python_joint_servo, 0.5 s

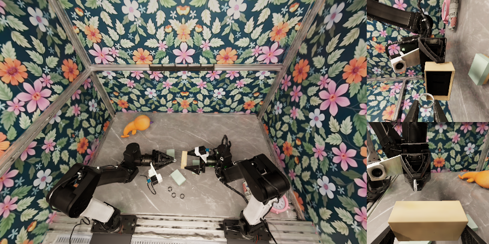R joints 22 101 29 65 -65 -5, 261 -34 155, 4 100 -5, 100 -4 -2, 76. L joints -22 87 26 53 64 98, 246 45 183, 7 -99 -7, 1 7 -100, 19. Camera -103 -46 853, 67 5 -74, 4 -100 -3
right.servo_j([0.387, 1.757, 0.502, 1.141, -1.143, -0.081])
right.gripper.move(0.076)
left.servo_j([-0.379, 1.524, 0.452, 0.926, 1.123, 1.712])
left.gripper.move(0.019)

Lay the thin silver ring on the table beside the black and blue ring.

right.gripper.move(0.074)
left.servo_j([-0.333, 1.420, 0.421, 0.324, 1.058, 1.769])
left.gripper.move(0.015)
